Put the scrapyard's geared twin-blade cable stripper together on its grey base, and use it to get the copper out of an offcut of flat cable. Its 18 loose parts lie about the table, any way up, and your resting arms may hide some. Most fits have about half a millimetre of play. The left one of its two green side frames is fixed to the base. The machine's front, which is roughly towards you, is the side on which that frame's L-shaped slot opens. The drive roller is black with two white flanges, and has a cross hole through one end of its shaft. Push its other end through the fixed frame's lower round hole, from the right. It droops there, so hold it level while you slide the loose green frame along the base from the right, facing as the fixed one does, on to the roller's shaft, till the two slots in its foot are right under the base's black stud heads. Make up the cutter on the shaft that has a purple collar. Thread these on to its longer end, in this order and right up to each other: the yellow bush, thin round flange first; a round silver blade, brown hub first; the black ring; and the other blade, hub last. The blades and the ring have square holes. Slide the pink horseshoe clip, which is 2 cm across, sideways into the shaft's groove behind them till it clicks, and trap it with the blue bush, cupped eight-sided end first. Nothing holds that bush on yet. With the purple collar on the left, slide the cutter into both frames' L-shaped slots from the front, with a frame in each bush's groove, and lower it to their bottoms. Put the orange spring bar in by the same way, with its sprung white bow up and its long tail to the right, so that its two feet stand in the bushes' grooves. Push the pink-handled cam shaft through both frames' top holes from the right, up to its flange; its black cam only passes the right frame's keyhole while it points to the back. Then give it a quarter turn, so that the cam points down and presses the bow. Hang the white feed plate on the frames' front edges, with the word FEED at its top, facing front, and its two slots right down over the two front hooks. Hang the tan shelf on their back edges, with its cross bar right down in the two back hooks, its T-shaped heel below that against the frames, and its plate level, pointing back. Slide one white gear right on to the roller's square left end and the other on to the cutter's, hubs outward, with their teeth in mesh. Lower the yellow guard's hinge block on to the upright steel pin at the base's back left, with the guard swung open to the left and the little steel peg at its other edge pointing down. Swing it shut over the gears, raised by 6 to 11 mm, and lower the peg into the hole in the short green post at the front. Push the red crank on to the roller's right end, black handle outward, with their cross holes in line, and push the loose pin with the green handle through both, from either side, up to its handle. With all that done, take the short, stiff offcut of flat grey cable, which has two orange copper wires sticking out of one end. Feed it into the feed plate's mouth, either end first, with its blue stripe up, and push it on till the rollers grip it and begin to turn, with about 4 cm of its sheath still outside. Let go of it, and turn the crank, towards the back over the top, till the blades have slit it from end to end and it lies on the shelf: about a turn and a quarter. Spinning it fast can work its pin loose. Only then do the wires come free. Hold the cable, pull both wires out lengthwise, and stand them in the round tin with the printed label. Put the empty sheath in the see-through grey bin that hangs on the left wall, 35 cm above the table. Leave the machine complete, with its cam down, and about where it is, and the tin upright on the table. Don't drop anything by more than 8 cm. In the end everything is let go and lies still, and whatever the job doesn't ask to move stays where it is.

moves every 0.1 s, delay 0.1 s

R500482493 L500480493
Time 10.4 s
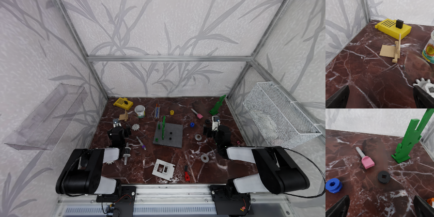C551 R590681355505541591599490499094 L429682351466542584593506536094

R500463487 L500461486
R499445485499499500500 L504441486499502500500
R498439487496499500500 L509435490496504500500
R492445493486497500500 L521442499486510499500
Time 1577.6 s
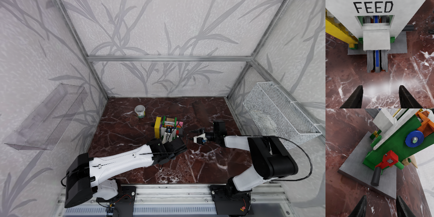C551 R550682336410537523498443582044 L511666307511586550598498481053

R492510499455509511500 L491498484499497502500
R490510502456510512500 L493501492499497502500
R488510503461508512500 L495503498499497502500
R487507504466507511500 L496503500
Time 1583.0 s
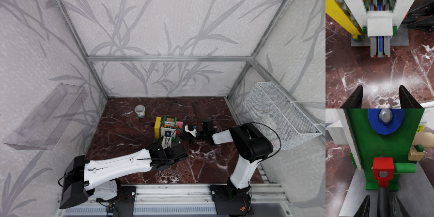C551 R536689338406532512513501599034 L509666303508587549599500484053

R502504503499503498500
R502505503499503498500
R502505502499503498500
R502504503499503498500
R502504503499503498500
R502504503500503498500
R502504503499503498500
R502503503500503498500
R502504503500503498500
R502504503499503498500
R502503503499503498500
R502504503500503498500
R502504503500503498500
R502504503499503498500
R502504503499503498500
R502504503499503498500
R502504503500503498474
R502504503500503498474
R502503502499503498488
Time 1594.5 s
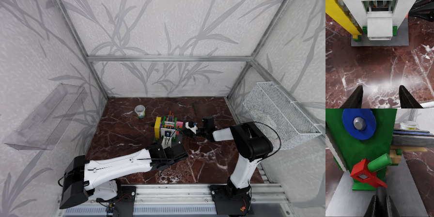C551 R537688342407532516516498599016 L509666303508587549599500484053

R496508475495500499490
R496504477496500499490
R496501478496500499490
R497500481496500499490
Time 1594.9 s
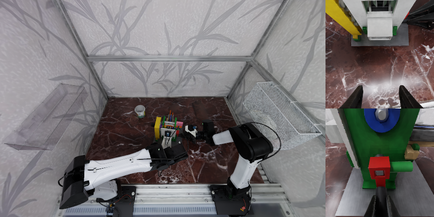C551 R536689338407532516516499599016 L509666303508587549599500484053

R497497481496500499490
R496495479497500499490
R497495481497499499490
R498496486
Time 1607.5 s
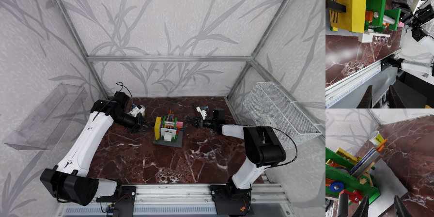C551 R548673359410527533542570558038 L488628319579561502561421504023

R472482523475504525500 L507469492503505483500
R471481518475502525500 L508477492503505488500
R471480514475501526500 L507481493503504491500
R471481508475499525500 L506484495503503493500
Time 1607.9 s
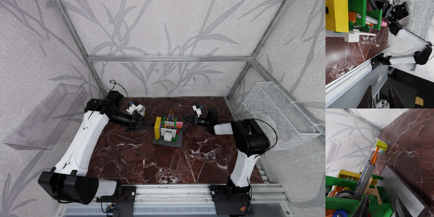C551 R540677365407517532527592529038 L488624318585553501553415503023

R472482504476497525500 L505485496503503493500
R476480501480496522500 L505486496503503494500
R479479499484495519500 L505486496503503494500
R486476498492496514500 L505486497503502494500
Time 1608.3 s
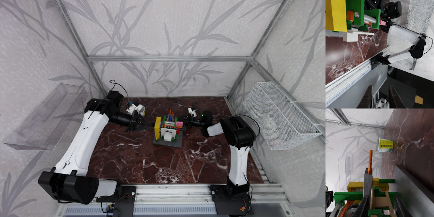C551 R533679366405507529508600500038 L488624318585553501553415502023

R491475499499497509500 L505486497503502494500
R495477499503497506500 L505486497503502494500
R496480500505497504500 L505487496502502494500
R496482499506497503500 L505487496502502494500
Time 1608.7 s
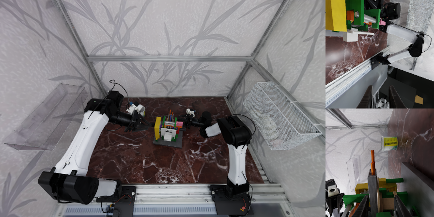C551 R532677365404503528501600494038 L488624318585553501553415502023

R496484500506498502500 L505487496502502494500
R496485499506498502500 L505486496502502494500
R496486499506498502500 L505487496502502494500
R496486499506498502500 L504488496502502495500
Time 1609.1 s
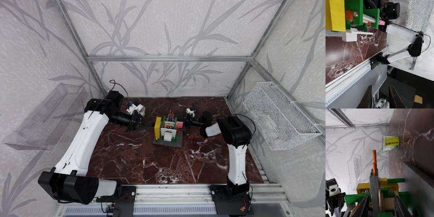C551 R532677366404503528501600494038 L489623317585552501552415502023

R496486499506498502500 L504489497502502495500
R496486499506498502500 L503489497502502496500
R496486499506498502500 L503489497503502496500
R496486499506498502500 L503490498503502496500
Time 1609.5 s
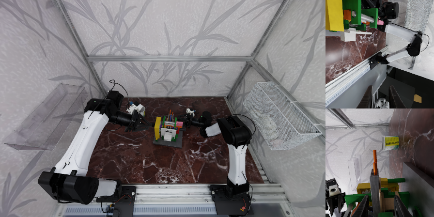C551 R532677366404503528501600494038 L489623317586551501551414502023

R496486499506498502500 L503491498502501496500
R496487499506498502500 L503491498502501496500
R496488500505498501500 L503491497502501496500
R497491500504499501500 L503491497502501496500
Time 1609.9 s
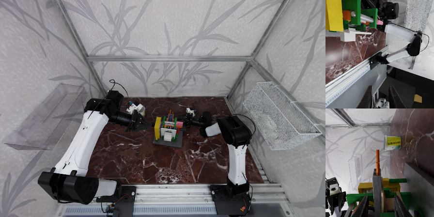C551 R532675366404501527500600496038 L489623317586551501551414502023

R498493499503499501500 L503491497502501496500
R498494499 L503491497502501496500
R498494499 L503491497502501496500
R498495499 L503491497502501496500
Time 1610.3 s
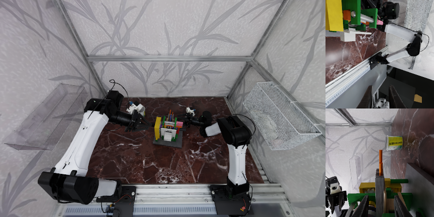C551 R531674366404500527499600497038 L489623317586551500551414502023

R498495499 L503492497502501497500
R498496499 L502494498
R498496499 L501496499
R498496499 L501498500
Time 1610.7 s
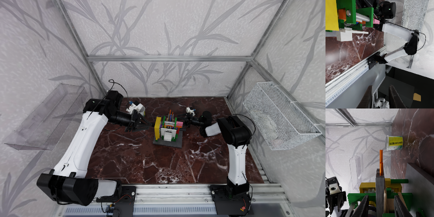C551 R531674366404500527499600498038 L489621317587549501549413501023

R498496499 L501498500
R498496499 L501498500
R499496499
R499497500
R500497500
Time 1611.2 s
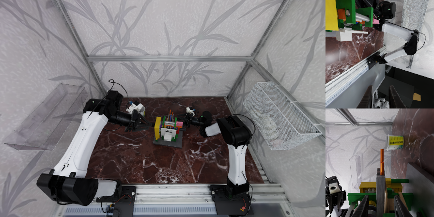C551 R531674365403500526499600498038 L489621317587549501549413500023

R500497501
R500497501
R500497501
R500498500
R500498500
R500498500
hold
R500498500
R500498500
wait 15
R495499505500498500494
R490499509500495499494
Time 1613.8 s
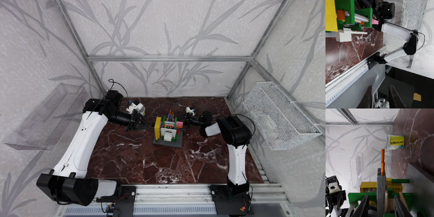C551 R531673366403499526499600499036 L489621317587549501549413500023

R486500512500492499500
R485508512497491498500
R490519506494493498500
R491525503492496497500
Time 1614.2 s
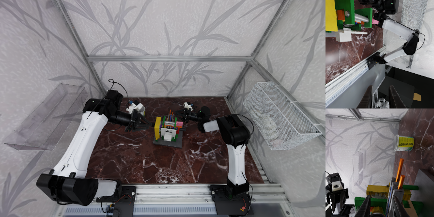C551 R526667370402497519498600505032 L489621317587549501549413500023

R491525501493497497500
R492520501494498498500
R492518502496499498500
R493518502496500498500
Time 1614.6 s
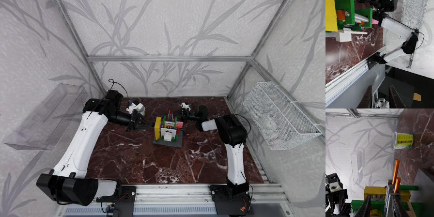C551 R524669370401498516498600502032 L489621317587549501549413500023

R493519503495500498500
R492518504496500498500
R492519504496500498500
R493519504496501498500
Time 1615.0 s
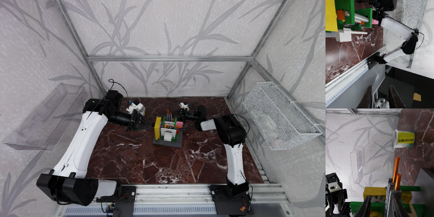C551 R521669370401498514498600502032 L489621317587549501549413500023

R495519504496502498500
R498519504496502498500
R500519505496502498500
R500519505496502498500
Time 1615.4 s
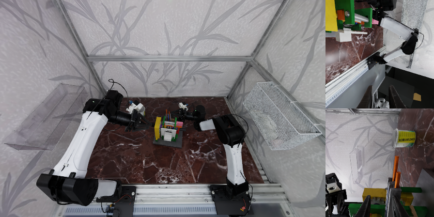C551 R520669370401498514498600501032 L489621317587549501549413500023

R500519505496502498500
R500518505496502499500
R500518505496502499500
R500518505496502499500
R500516504497501499500
R500515504497501499500
R500514504497501499500
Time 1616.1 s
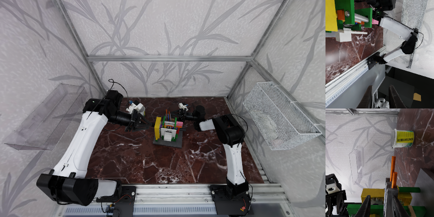C551 R520670370401498515498600501032 L489621317587549501549413500023

R500515504497501499500
R500515504497501499500
R500515504497501499500
R500515503497501499500
R501516503497501499500
R501514503497501499500
R501510502
R501509502
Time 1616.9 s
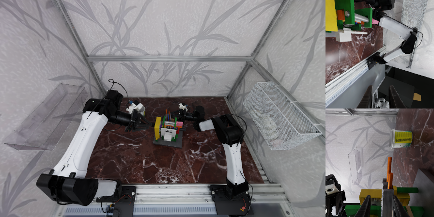C551 R520671370401499515499600500032 L489621317587549501549413500023

R501509502
R501509502
R501509502
R501508502
R501506502
R500502502
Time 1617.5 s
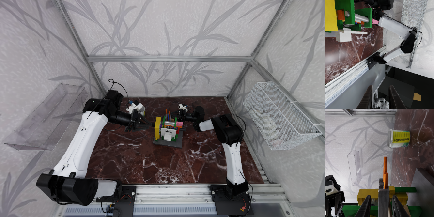C551 R520673370401500515499600498032 L489621317587549501549413500023

hold
hold
hold
hold
R499500501500499499512
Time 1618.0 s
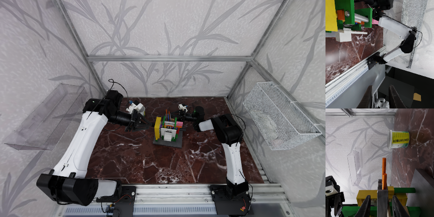C551 R520673371401499515499600499032 L489621317587549501549413500023

R497501501499498499512
R496502501499496499507
R495503500499495499500
R494504498499494499500
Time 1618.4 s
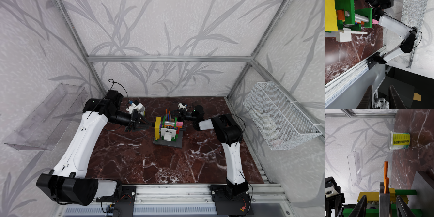C551 R519673373401500515499600499044 L489621317587549501549413500023

R494504496499493499500
R493504495499492499500
R492503495499492499500
R492504495498492499500
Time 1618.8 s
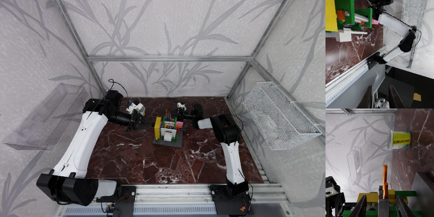C551 R518673373401500511500600498044 L489621317587549501549413500023

R493504495498492499500
R495504494499493500500
R497503494499495500500
R498503493499496500500
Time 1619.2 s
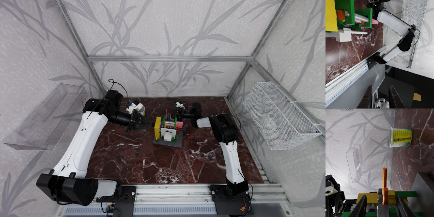C551 R517674374400500507500600498044 L489621317587549501549413500023

R498501494499497500500
R498500494499497500500
R498500495499497500500
R498500495499497500500
R498500495499497500500
R498500495499497500500
R498500495499497500500
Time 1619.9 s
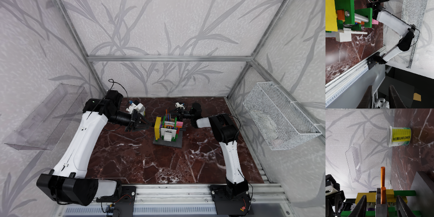C551 R517674373400500506500600497044 L489621317587549501549413500023

R498500496
R499500497
R499501498
hold
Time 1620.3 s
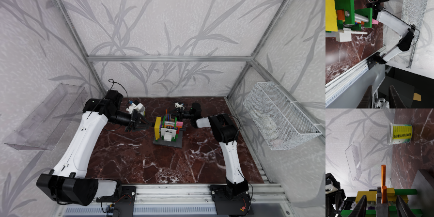C551 R516674372400500503500600497044 L489621317587549501549413500023

hold
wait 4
R501501500500500500463
R500501500500500500463
R500500500500500500482
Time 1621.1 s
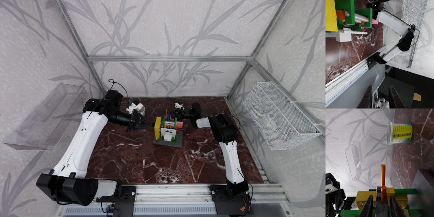C551 R516674372400500503500600497016 L489621317587549501549413500023

R500500500500500500493
R500500500500500500493
R500500500500500500493
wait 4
R502500501500502500490
R504500502500503500490
R506500503500505500490
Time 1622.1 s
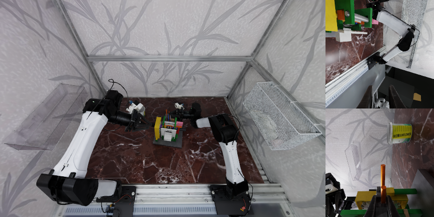C551 R516674372400500503500600497016 L489621317587549501549413500023

R507500503500506500490
R509499503500507500490
R510499504500508499490
R510499504500508499490
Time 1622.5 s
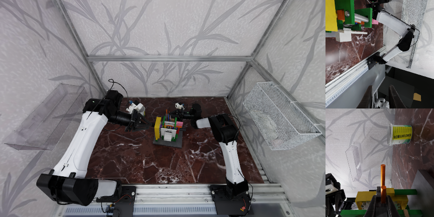C551 R517674372400499507499600497016 L489621317587549501549413500023

R510499505500508499490
R511499505500509499490
R512499506500509499490
R512499508500510499490
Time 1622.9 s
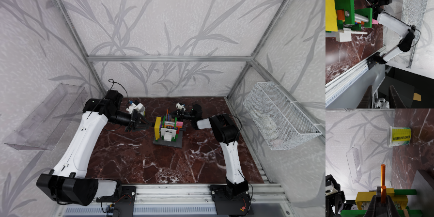C551 R517674372400500510499600497016 L489621317587549501549413500023

R513499509500510499490
R514498509500511499490
R515498510500512499490
R513498510500510499490
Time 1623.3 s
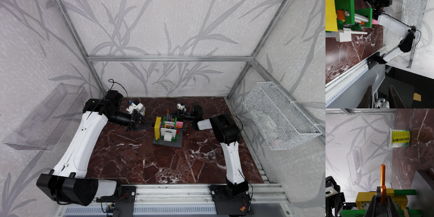C551 R518674372401500513499600497016 L489621317587549501549413500023

R512498510501509499490
R511498510501508499490
R511498510501508499490
R511498510501508499490
R511498510501508499490
R511498510501508499490
R511498510501508499490
R511498510500508499490
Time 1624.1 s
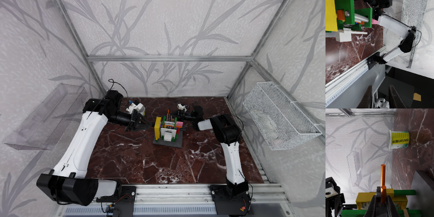C551 R519674372401500516499600497016 L489621317587549501549413500023

R510498510500507499490
R507498507500504499490
R505498504
R504498502
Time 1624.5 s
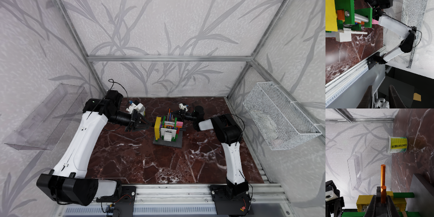C551 R520674374402500520499600497016 L489621317587549501549413500023

R504498502
R504498502
R504498502
R504498502
R503498502
R502498501
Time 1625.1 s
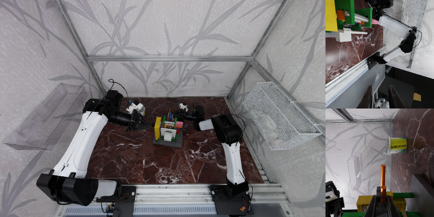C551 R521674375402501521500600497016 L489621317587549501549413500023

hold
R499498499
R499498499
R499498499
R499498499
R499498499
R499498499
R499498499
R499498499
hold
R499498499
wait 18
R500499500500500500529
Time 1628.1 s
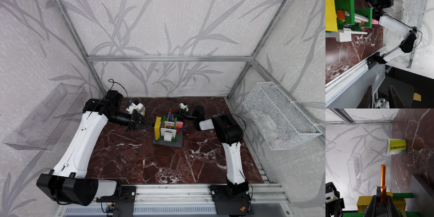C551 R522674375402501521500600497016 L489621317587549501549413500023

R500500501500500500529
R500500501500500500521
hold
hold
